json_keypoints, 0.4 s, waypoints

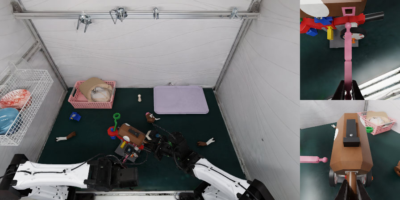R 219 -52 167, 44 82 -37, 89 -46 2, 16. L 109 66 168, 54 -6 -84, -47 -85 -23, 10. Camera -125 -61 900, 65 -1 -76, -1 -100 0
{"right": {"points": [166.9, -150.1, 211.6, 203.5, -43.5, 166.6, 235.1, -60.1, 167.2]}, "left": {"points": [44.9, 73.9, 269.4, 102.1, 53.3, 164.9, 116.1, 79.0, 171.9]}}

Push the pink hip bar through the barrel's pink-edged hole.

{"right": {"points": [166.9, -150.1, 211.5, 210.4, -47.2, 166.6, 228.1, -56.5, 167.0]}, "left": {"points": [48.5, 69.2, 273.6, 107.4, 50.6, 170.2, 116.5, 68.0, 174.2]}}
